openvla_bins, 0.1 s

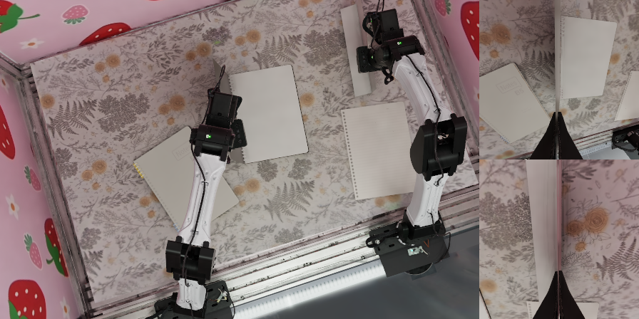R 350 -272 1401, -6 -10 99, 99 -13 4, 1. L -28 -60 1280, 14 -8 99, 97 -20 -15, 2. Camera 1422, 0 -11 -99

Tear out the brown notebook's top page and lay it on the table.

126 128 130 128 128 128 0 131 127 128 127 123 129 0
